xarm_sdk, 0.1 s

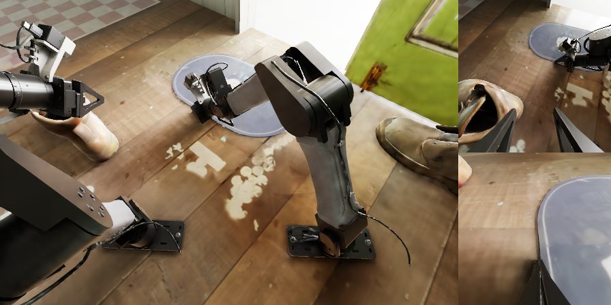R 423 148 13, 48 62 -62, 76 -65 -5, 0. L 244 333 238, 67 -20 -71, -28 -96 1, 58. Camera -81 -4 546, 52 5 -85, 4 -100 -3
right.set_servo_cartesian([422.6, 147.8, 13.4, -175.0, -51.6, 45.6])
right.set_gripper_position(0)
left.set_servo_cartesian([243.7, 332.6, 238.4, 179.1, -44.5, -15.4])
left.set_gripper_position(539)

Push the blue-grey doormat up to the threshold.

right.set_servo_cartesian([449.0, 106.7, -0.8, -180.0, -47.1, 44.8])
left.set_servo_cartesian([243.7, 332.6, 238.4, 179.0, -44.6, -15.4])
left.set_gripper_position(540)
